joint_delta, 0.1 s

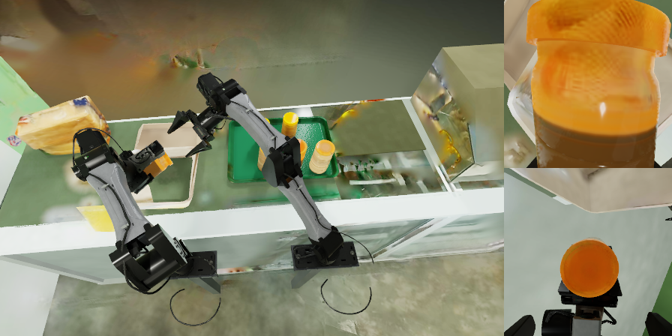R joints 37 143 155 -82 -67 89, 311 203 247, -44 82 -37, -75 -56 -35, 89. L joints 33 69 70 -70 20 82, 240 320 202, 46 -10 -88, -73 -62 -30, 61. Camera -175 2 897, 50 -1 -86, -6 -100 -2

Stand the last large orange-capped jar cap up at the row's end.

R500497510486479506501 L502481538474557548489
